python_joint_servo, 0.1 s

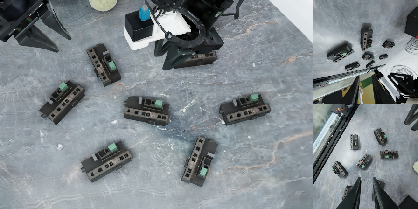R joints 30 120 113 -85 -33 -86, 294 -22 169, -28 46 -84, 89 45 -5, 27. L joints -8 112 98 -81 34 -34, 340 165 151, -14 -54 -83, 51 -76 41, 26. Camera -5 -1 701, 37 -1 -93, 0 -100 1
right.servo_j([0.522, 2.087, 1.970, -1.482, -0.572, -1.502])
right.gripper.move(0.027)
left.servo_j([-0.144, 1.962, 1.715, -1.417, 0.592, -0.589])
left.gripper.move(0.026)

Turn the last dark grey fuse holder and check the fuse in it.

right.servo_j([0.501, 1.996, 1.912, -1.489, -0.584, -1.538])
left.servo_j([-0.129, 1.907, 1.704, -1.433, 0.614, -0.558])
left.gripper.move(0.027)
